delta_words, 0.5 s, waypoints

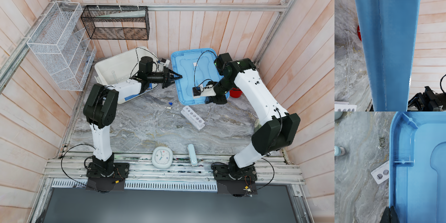R 173 667 455, -35 94 6, -13 -11 99, 1. L 53 674 607, 98 16 12, 17 -98 -6, 15. Camera 880, -1 86 52, 100 1 0

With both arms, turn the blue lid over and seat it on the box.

R left 8 up 19 away 47 tipaway 16 ccw 6 tipleft 4 close 1 L left 23 up 76 away 26 tipaway 16 ccw 7 tipleft 3 close 15
